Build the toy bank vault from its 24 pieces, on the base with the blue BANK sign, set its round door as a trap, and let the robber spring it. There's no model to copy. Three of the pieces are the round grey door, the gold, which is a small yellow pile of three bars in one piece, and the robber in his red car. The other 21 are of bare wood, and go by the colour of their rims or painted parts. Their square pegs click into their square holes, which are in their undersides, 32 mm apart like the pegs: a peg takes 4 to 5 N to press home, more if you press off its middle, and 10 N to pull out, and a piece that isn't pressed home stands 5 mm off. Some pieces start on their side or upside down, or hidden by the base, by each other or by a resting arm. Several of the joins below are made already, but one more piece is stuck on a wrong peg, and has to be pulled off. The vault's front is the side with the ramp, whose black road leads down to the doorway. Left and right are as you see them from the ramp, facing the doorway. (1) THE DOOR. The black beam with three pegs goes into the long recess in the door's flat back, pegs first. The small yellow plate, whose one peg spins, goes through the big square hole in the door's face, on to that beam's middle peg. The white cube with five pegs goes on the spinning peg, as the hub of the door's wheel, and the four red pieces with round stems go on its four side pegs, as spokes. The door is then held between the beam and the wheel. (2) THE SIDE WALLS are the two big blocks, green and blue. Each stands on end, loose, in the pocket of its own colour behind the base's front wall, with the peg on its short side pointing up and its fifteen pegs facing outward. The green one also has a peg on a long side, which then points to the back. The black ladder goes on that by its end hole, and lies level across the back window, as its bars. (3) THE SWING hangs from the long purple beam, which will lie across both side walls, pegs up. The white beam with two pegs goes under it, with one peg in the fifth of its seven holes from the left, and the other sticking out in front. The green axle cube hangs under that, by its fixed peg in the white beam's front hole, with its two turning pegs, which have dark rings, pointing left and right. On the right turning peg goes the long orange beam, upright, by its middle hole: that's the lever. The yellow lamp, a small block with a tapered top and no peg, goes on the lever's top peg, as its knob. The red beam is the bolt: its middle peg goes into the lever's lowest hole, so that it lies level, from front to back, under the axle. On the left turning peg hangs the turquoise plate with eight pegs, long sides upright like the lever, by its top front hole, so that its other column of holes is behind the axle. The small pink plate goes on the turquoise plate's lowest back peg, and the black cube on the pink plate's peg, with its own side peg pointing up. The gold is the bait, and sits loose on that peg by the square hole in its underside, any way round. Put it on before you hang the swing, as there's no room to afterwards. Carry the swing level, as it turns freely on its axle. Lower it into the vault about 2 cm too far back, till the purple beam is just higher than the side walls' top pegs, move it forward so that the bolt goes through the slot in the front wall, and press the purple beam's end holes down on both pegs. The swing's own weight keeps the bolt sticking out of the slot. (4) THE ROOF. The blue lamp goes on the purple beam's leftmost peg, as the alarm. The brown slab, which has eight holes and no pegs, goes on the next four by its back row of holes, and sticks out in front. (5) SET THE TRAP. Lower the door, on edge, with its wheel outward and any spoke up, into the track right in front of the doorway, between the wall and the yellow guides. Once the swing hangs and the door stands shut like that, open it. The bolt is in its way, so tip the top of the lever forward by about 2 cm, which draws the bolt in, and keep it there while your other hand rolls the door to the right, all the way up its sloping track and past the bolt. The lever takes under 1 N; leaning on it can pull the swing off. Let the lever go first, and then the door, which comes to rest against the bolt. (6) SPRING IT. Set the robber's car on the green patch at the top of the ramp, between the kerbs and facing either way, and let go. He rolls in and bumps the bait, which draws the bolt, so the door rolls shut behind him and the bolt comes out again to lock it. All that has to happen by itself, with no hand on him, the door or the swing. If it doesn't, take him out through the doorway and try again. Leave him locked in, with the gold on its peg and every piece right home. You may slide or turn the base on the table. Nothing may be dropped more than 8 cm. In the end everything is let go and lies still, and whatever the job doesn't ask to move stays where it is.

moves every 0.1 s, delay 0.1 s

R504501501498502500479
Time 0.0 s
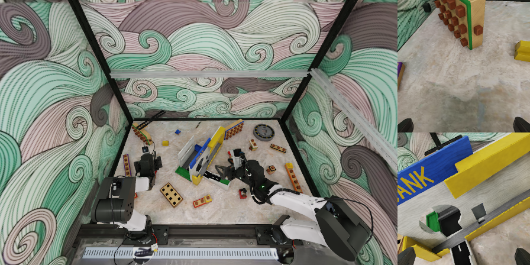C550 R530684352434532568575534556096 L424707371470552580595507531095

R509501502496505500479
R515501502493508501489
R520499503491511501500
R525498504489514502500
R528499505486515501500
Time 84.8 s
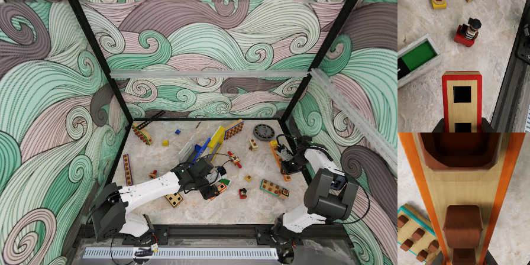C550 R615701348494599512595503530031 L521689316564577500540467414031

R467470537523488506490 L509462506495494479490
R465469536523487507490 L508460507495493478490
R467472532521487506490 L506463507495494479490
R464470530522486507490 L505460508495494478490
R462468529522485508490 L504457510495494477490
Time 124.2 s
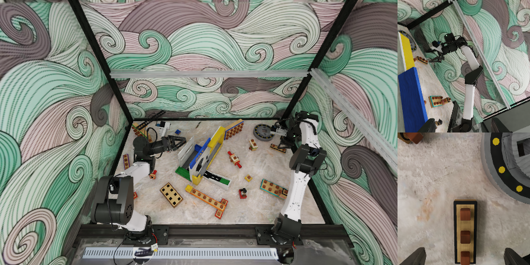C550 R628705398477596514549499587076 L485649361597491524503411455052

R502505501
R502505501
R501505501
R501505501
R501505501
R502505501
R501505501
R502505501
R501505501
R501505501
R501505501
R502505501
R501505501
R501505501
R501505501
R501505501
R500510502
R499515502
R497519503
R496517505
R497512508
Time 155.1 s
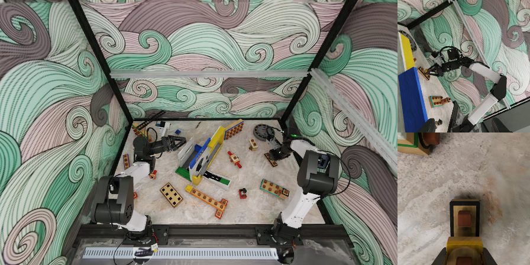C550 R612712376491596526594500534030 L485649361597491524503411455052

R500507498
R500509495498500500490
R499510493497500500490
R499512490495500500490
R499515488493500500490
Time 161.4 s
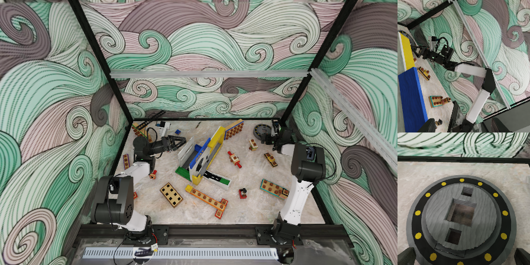C550 R617709419498553585600500502096 L485649361597491524503411455053

R496488508506499501500
R496488508506499501500
R496488508506499501500
R496489507506499501500
R496489507506499501500
R496490506505499500500
R496492505504499500500
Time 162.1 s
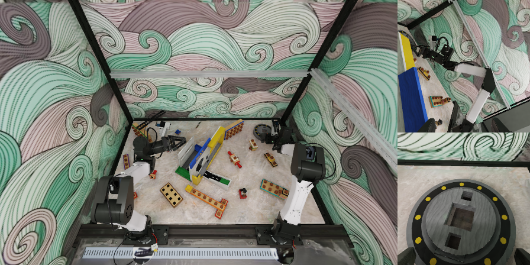C550 R617708420498552586600500502096 L485649361597491524503411455053

R496492505504499500500
R496492505504499500500
R496493505504499500500
R497492505504499500500
R497492505504499500500
R497493505504499500500
R497493505504499500500
R497493505504499500500
R497493505504499500500
R497493505504499500500
R497493504503499501500
R497495503
R498497501
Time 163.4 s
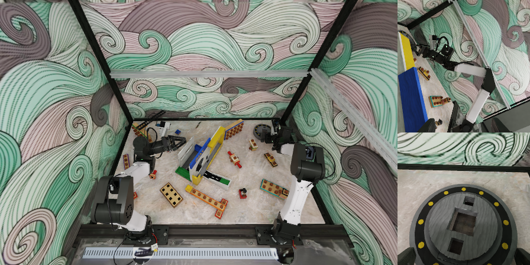C550 R616707421497549587600500503096 L485649361597491524503411455053

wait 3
R499501504
R499503508
R499505511
R499507511
R500508509
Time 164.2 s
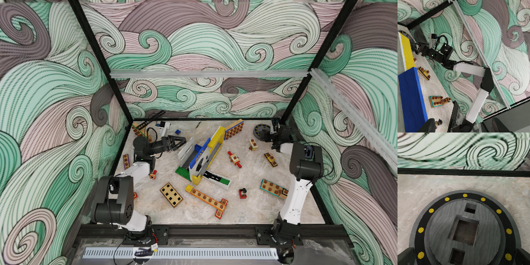C550 R616707424497548588600500504096 L485649361597491524503411455053

R500507508
R501506507
R501506507
R501506507
R501507506
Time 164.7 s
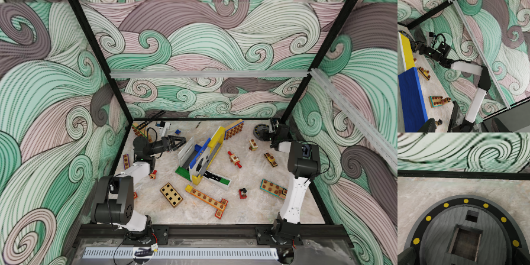C550 R616708428496548588600500504096 L485649361597491524503411455053

R501506503
R501506500
R501505499
R502505498
R502505498
R502505498
R502505498
R502505498
R502505498
R502504498
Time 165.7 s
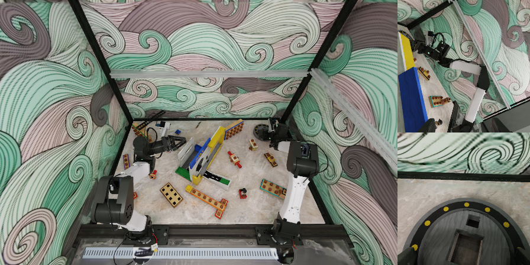C550 R615709429496548588600500504096 L485649361597491524503411455053

R501503499
R501502500
hold
hold
hold
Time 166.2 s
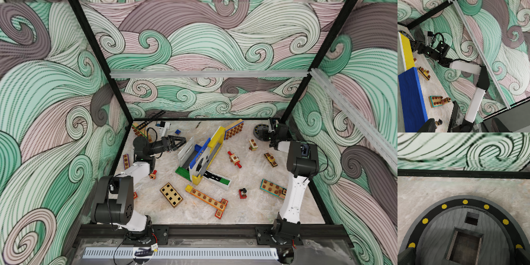C550 R616710429497549587600500503096 L485649361597491524503411455053

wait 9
R500501501
R500502503
R500504505
R499505506
R499505506
R499504505
R499502503
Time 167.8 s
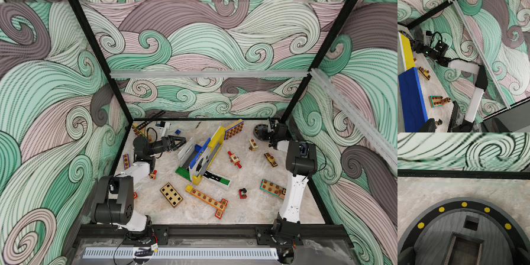C550 R616711432497548587600500503096 L485649361597491524503411455053

R499502501
R499502500
R499502499
R499502499
R499502499
R499502499
R499503499
R499502499
R499502499
R499502499
R499502499
R499503499
R499502499
R499502499
R499502499
R499502499
R499502499
R499502499
R499502499
R499502499
R499502499
R500502499
R499502499
R499502499
R499502499
R500502499
R500502499
R499502499500500500460
R499502499500500500460
